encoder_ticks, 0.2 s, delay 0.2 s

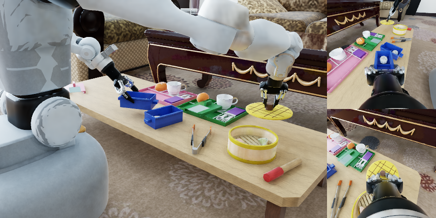R joints 5 37 -39 53 45 -36 -39, 654 -453 310, 45 23 -87, 46 -89 1, 27. L joints 18 -33 38 -98 -43 23 22, 473 65 258, 30 -64 -70, -90 -43 1, 86. Camera -434 -880 733, 70 61 -37, 66 -75 1
2106,2471,1610,2652,2557,1640,1599,27,2248,1672,2485,937,1557,2313,2293,86

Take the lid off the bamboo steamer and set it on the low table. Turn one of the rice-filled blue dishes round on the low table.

2035,2571,1696,2590,2654,1577,1819,0,2105,1599,2554,1176,1709,2090,2679,45
